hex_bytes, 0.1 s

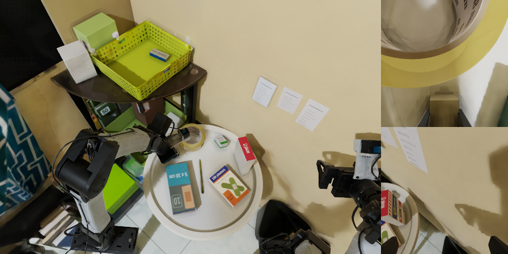R 397 566 244, 4 55 83, 100 0 -5, 95. L -59 864 419, 36 91 19, 49 -1 -87, 27. Camera 960, 1 84 53, 100 -1 0

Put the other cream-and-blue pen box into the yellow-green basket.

8008008008008008000007FC81B7717F77E97FBC88
